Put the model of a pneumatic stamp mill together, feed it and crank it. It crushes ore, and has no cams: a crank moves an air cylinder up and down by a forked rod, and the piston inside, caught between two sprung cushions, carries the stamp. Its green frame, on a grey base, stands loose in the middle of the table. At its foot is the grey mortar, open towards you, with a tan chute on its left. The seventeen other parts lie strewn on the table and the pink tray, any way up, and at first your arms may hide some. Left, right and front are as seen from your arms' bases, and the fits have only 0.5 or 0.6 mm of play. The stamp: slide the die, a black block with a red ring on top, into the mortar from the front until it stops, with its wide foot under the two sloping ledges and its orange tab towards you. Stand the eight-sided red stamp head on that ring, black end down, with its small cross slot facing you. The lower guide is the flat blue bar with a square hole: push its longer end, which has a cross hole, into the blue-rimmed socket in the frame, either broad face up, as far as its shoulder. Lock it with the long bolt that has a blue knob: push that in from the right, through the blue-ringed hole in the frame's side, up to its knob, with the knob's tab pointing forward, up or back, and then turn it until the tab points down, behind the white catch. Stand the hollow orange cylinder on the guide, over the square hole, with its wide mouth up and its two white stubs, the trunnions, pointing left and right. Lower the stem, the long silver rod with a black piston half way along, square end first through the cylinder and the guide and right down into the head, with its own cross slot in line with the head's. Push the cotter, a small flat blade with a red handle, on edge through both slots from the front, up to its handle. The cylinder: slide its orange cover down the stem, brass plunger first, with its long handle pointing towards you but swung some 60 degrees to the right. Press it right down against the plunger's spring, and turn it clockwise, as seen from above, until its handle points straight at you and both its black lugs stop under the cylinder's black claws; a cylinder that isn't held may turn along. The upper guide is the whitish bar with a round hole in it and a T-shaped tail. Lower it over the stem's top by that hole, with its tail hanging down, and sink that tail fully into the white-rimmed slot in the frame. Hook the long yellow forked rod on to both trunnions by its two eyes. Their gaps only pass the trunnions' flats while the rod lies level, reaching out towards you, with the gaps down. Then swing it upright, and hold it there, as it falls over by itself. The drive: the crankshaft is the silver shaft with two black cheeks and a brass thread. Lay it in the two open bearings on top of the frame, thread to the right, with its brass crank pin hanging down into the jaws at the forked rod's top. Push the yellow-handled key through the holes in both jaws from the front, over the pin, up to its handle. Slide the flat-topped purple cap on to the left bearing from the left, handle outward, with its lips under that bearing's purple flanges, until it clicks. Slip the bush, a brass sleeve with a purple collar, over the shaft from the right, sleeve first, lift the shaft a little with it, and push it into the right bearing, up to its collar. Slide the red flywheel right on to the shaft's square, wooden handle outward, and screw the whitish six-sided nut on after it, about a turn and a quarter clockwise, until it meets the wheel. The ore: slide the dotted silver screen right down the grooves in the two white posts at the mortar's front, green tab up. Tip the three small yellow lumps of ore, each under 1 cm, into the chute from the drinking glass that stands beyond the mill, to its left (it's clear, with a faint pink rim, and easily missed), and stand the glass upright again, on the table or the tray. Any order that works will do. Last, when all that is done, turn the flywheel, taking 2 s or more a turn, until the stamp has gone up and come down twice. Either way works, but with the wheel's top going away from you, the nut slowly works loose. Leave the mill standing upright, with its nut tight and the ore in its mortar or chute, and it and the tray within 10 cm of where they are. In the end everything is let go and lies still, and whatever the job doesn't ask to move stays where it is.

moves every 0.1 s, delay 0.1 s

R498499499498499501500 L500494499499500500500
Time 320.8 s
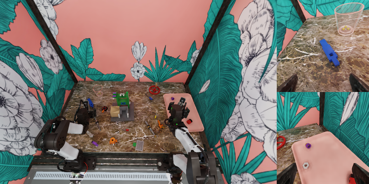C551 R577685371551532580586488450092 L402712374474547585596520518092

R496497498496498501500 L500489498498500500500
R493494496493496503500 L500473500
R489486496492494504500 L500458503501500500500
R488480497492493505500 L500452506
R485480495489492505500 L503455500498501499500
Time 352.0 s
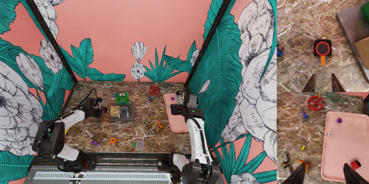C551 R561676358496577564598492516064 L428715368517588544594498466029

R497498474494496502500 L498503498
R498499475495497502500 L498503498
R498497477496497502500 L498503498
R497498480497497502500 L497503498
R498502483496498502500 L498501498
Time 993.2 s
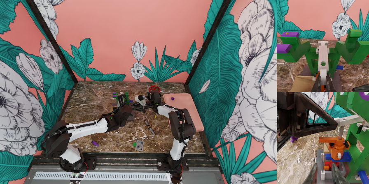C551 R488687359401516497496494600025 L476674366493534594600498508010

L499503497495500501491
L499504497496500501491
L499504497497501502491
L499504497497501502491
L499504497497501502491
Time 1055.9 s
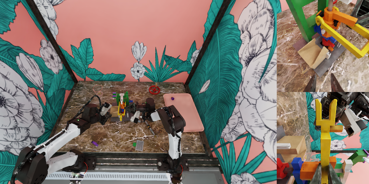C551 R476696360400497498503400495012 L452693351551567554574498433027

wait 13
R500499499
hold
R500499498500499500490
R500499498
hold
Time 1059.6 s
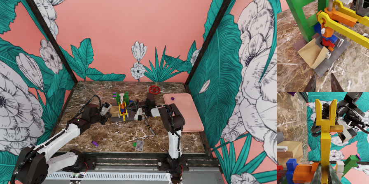C551 R478692359403496477505400493011 L452693351551567554574498433026

R501511504498496499490
R501510505498498499490
R500509506
R500509507
R499509507
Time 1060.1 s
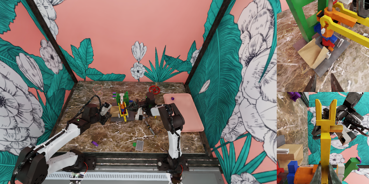C551 R479693358404496473505400494012 L452693351551567554574498433026

R499509508
R499508508
R499509508
R499509508
R499509507
R499509507
R499509507
R499509507
R500509507
R500509506
R500508504
R500505503
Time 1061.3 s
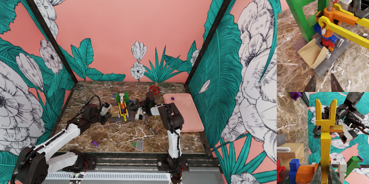C551 R479694360404497473505400494012 L452693351551567554574498433026

R500504502
R500503503
R500504502
R500504502
R499503502
R500504503
R500504502
R499503502
R500503502
R500503502
R500503502
R500504502
R500503502
R499503502
R499503502
R499503502
R500503502
R500503502
R500502502
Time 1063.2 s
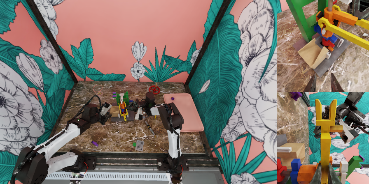C551 R479694360404497473505400495012 L452693351551567554574498433026

hold
hold
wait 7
R500501501
R501501501
R501501501
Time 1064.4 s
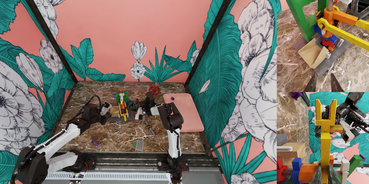C551 R479695360404497473505400495012 L452693351551567554574498433026

hold
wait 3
R500501500
R500503500
R500505500
R500506500
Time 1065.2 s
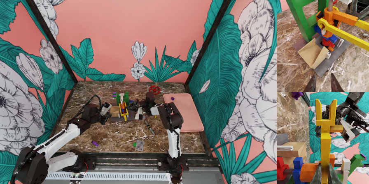C551 R479696361404497473505400496012 L452693351551567554574498433026

R500505500
R500504500
R501502499
hold
hold
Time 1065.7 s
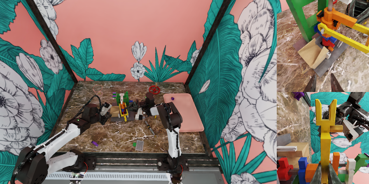C551 R479698361404497473504400497012 L452693351551567554574498433026

hold
R500503499
R500506499
R500506500
R500507500
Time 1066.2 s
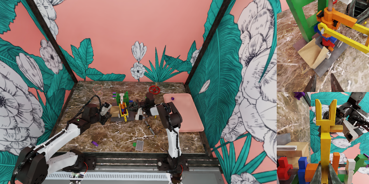C551 R479698361404497473505400495012 L452693351551567554574498433026

R500507500
R500505500
R500504499
hold
hold
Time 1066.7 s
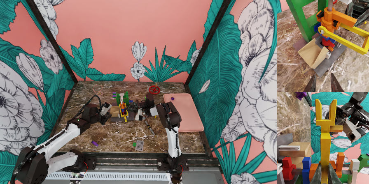C551 R479700361404497472505400495012 L452693351551567554574498433026

hold
R500501499498502499490
R500501499497502499490
R500500498494503498490
R500498498492503497490
R500498498491503497490
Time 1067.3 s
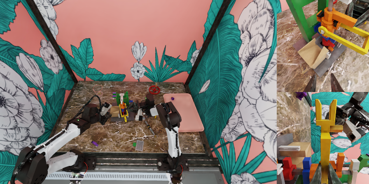C551 R479700361404497473505400495012 L452693351551567554574498433026

R499497498490503497490
R499498498491503497490
R499498499492503498490
R499498499493503498490
R499499498493502498490
